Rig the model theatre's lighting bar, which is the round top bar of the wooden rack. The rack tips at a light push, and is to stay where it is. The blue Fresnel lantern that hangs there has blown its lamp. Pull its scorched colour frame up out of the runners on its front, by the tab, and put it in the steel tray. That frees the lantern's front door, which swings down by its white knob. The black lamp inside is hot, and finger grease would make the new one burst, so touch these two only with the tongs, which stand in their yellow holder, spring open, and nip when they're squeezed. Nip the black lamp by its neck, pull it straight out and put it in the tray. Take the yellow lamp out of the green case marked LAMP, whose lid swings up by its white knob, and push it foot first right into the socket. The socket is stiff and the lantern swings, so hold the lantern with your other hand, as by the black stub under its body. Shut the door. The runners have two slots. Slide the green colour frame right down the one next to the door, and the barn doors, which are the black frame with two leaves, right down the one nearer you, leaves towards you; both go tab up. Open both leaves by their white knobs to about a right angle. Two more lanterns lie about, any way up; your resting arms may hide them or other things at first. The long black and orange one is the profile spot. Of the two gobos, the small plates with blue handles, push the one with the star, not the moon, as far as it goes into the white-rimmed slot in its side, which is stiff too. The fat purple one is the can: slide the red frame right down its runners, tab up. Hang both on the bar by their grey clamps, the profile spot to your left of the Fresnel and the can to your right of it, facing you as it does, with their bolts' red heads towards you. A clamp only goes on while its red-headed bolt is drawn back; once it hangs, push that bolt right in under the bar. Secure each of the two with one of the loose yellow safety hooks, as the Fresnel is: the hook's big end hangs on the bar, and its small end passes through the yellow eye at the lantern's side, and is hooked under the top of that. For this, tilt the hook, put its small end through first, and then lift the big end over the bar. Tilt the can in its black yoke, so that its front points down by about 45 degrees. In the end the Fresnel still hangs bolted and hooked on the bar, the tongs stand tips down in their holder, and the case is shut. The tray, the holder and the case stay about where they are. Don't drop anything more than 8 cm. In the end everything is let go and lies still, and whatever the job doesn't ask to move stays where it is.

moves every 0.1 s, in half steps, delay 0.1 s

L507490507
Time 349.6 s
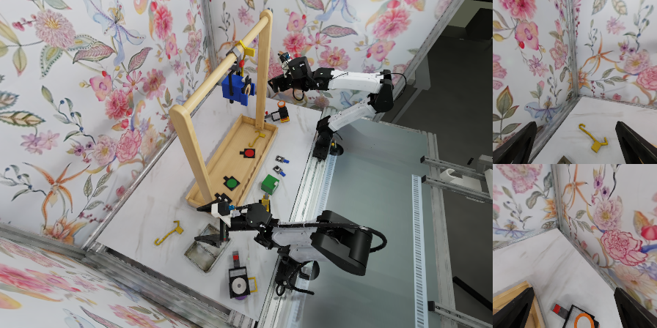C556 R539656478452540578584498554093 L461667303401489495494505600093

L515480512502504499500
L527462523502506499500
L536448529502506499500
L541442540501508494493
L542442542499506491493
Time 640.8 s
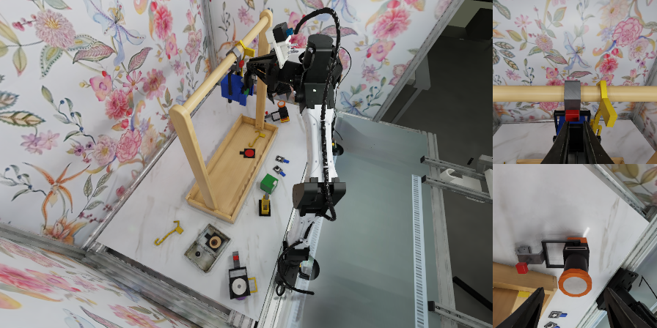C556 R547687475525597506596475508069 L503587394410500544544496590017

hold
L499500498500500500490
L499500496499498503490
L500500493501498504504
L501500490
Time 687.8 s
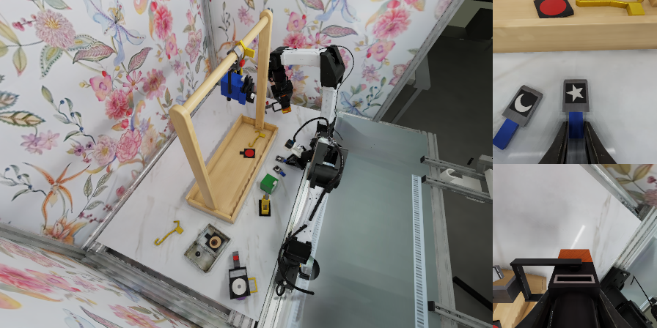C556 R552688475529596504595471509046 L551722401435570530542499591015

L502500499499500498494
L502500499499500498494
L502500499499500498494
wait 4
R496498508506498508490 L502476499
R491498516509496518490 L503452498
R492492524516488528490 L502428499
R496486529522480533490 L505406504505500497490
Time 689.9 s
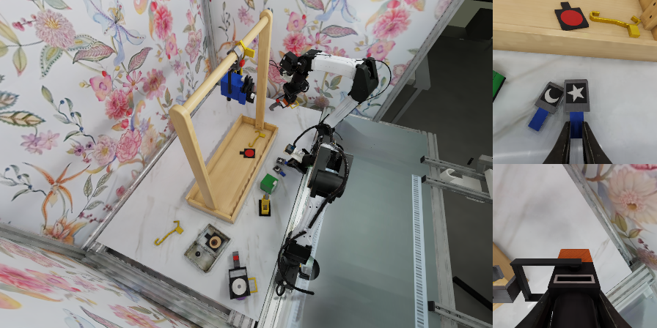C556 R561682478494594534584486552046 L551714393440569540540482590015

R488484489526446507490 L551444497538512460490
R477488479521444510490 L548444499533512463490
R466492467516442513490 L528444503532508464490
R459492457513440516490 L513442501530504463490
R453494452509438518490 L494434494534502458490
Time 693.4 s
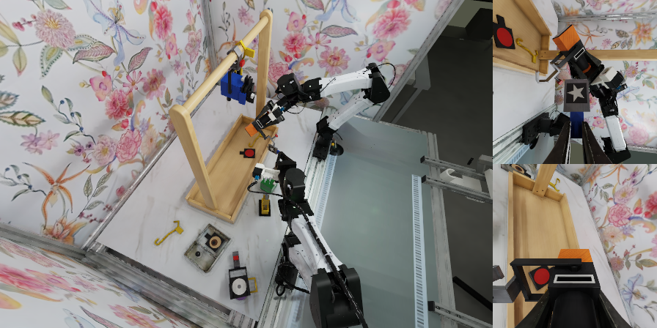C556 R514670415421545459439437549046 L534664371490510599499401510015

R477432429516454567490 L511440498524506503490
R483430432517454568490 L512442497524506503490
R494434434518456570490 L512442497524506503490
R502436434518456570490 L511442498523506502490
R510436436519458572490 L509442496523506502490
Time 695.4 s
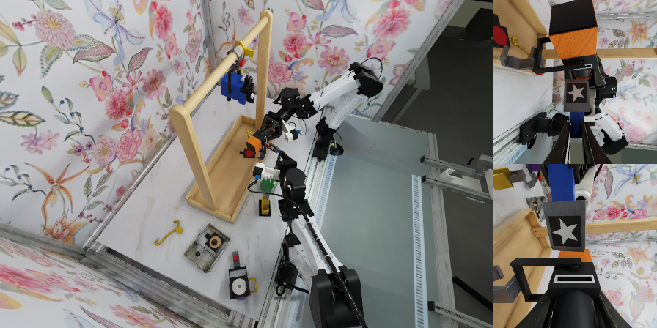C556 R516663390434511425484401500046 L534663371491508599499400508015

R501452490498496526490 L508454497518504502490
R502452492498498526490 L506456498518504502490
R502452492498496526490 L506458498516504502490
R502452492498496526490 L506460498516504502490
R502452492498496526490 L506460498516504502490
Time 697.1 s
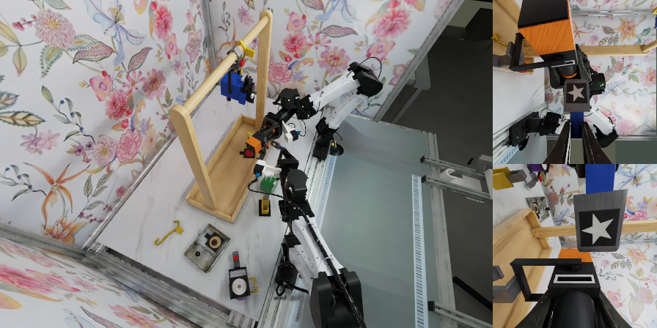C556 R516663390434511425485401499046 L535658370493500600500400500015

R503454493497496524490 L500496500
R503454493497496524490 L500496500
R503454493497496524490 L500496500
R503454493497498524490 L500496500
R503456493496498522490 L500496500
R503462493496498519490 L500496500
R504466495497498517490 L500496500
R502468496498498516490 L500496500
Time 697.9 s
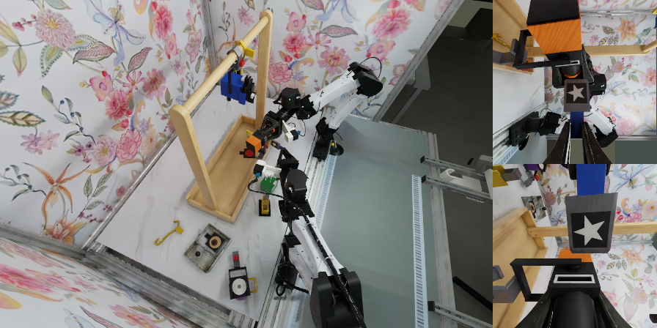C556 R515661389434508425489401499046 L535658370493500600500400500015

R502470496497498514490 L500496500
R502470496497498514490 L500496500
R502470496497498514490 L500496500
R502470496497498514490
R502470496497498514490
R502472496497498514490
R502476496498498511490
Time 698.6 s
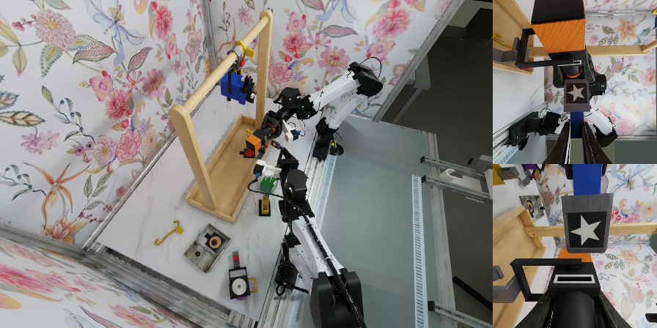C556 R515659389434506425491400500046 L535657370493500600500400500015

R502484496497498507490
R502488496
R502492496
R503492498
R503494498
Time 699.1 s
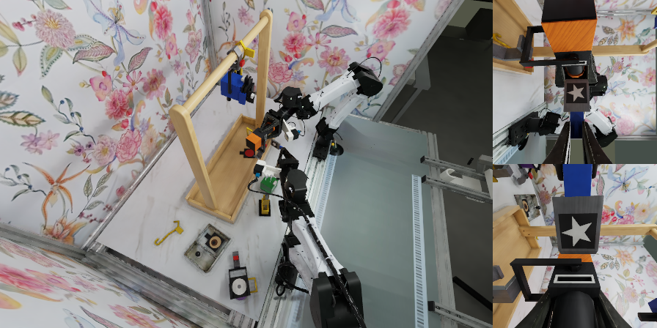C556 R515658389434504425494400500046 L535657370493500600500400500015

R503494498
R503494498
R503494498
R503494498
R503494498 L494502506
R503494498 L488502511501500497490
R502496499 L486504514
R502496499 L488502515502502496490
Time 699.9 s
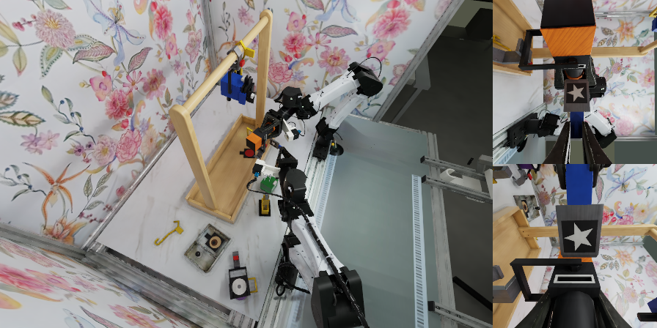C556 R516657389434503425495400501046 L533657371492500600499400500015

L494502513502504496490
L494496513505504497490
L493496514505504497490
L493498512505502497490
L497498507
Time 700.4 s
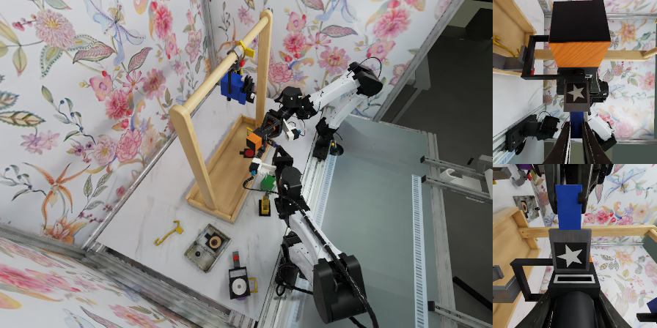C556 R516657389434503425495400501046 L531658374493500600497400500015

L501496504
hold
L501502502
L501504502
L501504502
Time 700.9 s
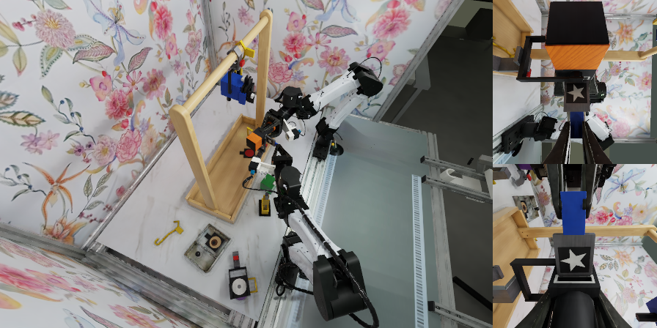C556 R516657389434503424495400501046 L531657374494498600496400498015

L501504502
L499504503
L501504502
L501504502
L501504502
L501504502
L501504502
L501504502
L501504502
hold
hold
hold
hold
L502502499
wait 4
L502502499499502498490
L502502499
hold
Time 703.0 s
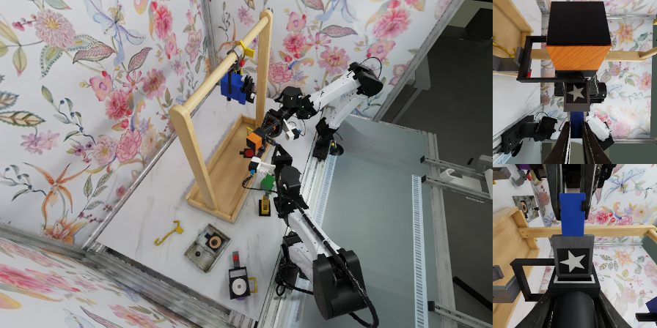C556 R516657389434503424495400501046 L531657374494498600496400498015

hold
hold
hold
hold
hold
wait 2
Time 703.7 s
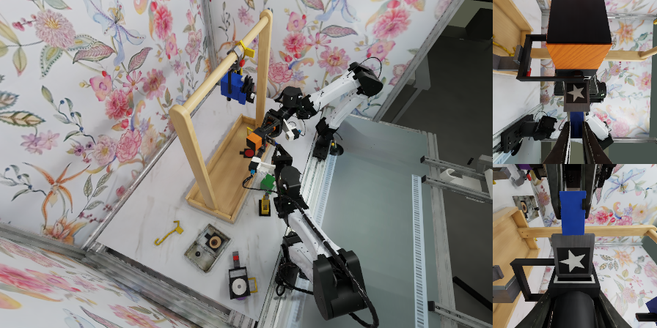C556 R516657389434503424495400501046 L531657374494498600495400498015

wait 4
L499498503
L496498505
L493498507
L492498510498498501490
L491496511
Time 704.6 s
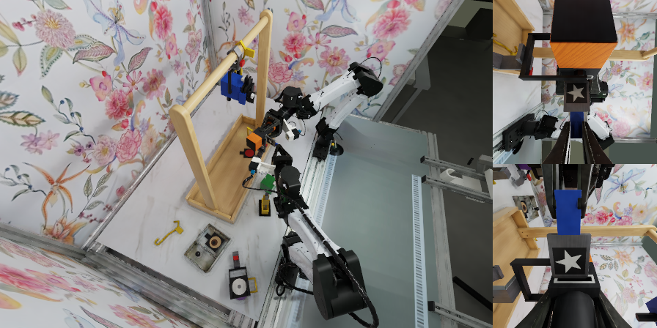C556 R516657389434503424495400501046 L531658374495499600495400499015

L488492511
L488494508
L490496507
L492496506
L492496506
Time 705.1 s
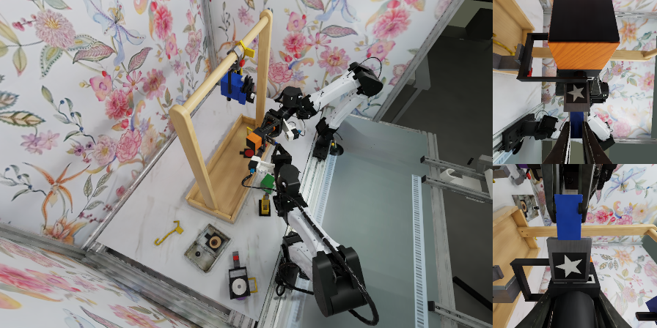C556 R516657389434503425495400501046 L531658375495500600495400499015

L491496504
L491496504
L491496504
L491496504
L491496504
L492494506
L492494503
L494496502
R502500496 L494496502
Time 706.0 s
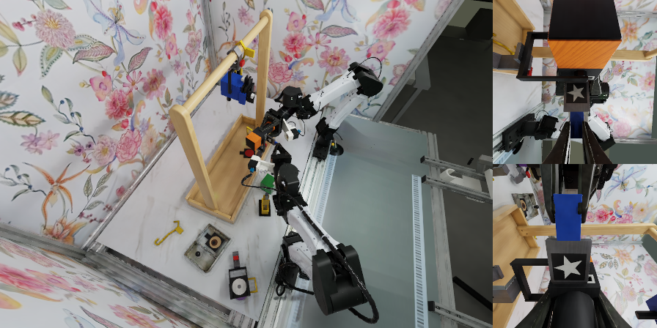C556 R515657389433503425495400501046 L531658376496500600495400500015

R502500496 L494496502
R502500496 L494496502
R502502496 L496496501
R502502496 L494496499
R502502496 L494496499
R502502496 L493496500
R502502496 L494496499
R502502496 L496496501
R502502496 L496496501
R503502498 L493496500
R502502496 L494496499
R503502498 L496496501
R503502498 L498496497
R502502496 L502496492
R502502496 L507498488503498501490
R503502498 L509498484
L506500487
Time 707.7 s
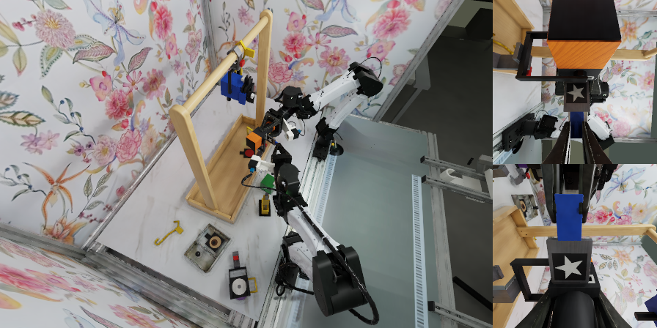C556 R516656389434502424496400501046 L531657375496499600495400498015

R500504500 L502508489
R498504504 L502514492
R496504505 L501516494
R496504505 L501516494
R496504505 L501516494
R496504505 L501516494
R496504505 L501516494
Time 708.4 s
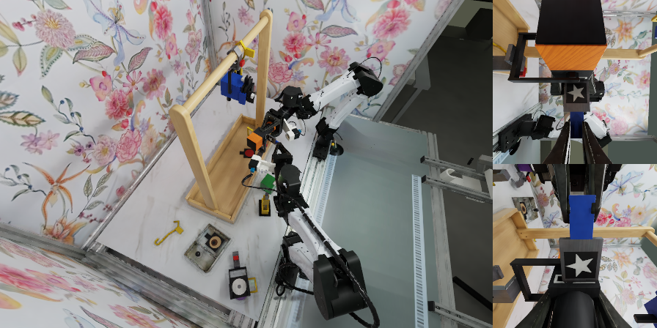C556 R516656388436502424496400501046 L532655375495497600496400497015

R496504505 L501516494
R496504505 L499512496
R494504506 L503506498
R494504506 L504504499
R494504506 L504504499
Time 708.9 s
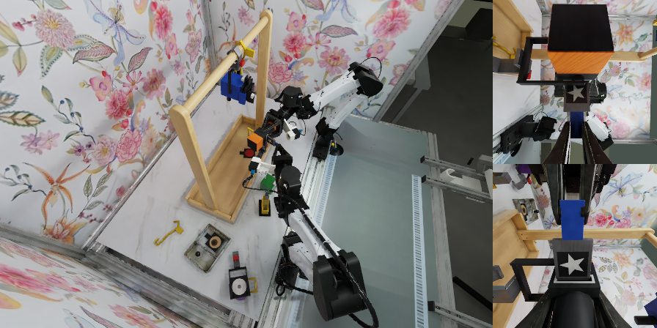C556 R516656388436502423496400501046 L531657374493498600495400498015

R493504507 L504504499
R493504507 L504504499
R493504507 L504504499
R494504506 L504504499
R493504507 L504504499
R494504506 L503504498
R494504506 L504502499
R494504506 L504502499
R494504506
R494504506
R494504506
R494504506
R494504506 L504500499501504502490
R496504505 L506500498
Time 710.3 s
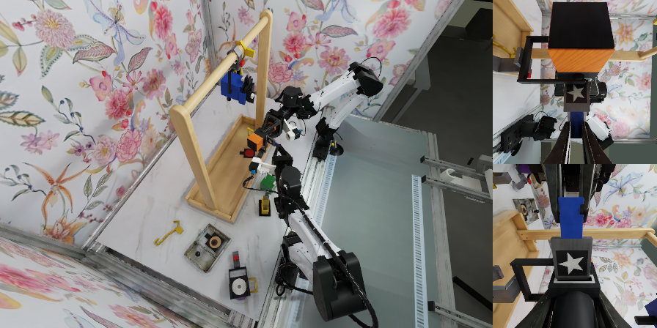C556 R516656388436502423495400501046 L531657374493498600495400498015

R496504505 L505498497
R498502504 L503494498
R499504503 L504492499
R499504503 L504494499
R499504503 L503496501
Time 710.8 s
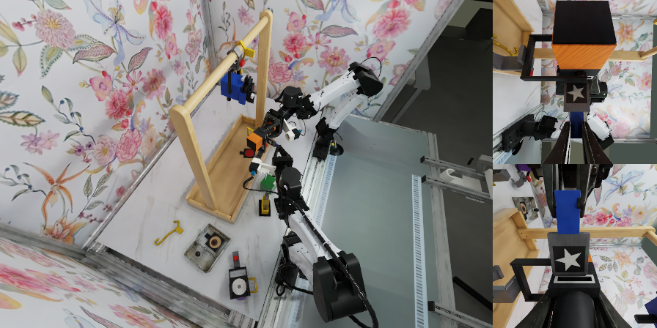C556 R516656388435502424495400501046 L532658374494498600496400498015

L503496501
L503496501
L503496501
L503496501
L503496501
L503496501
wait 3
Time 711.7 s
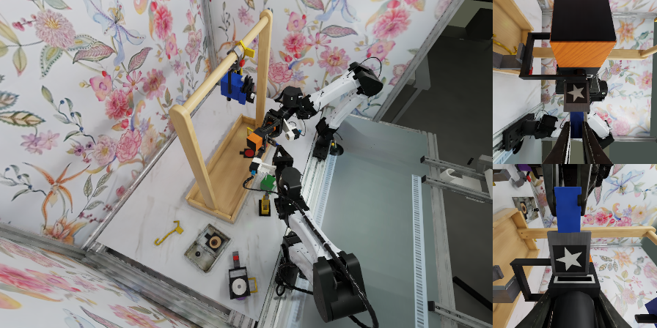C556 R516657388435502424495400501046 L532658374494498600496400498015

hold
hold
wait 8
L497500502
L495500503
L493500507499498498490
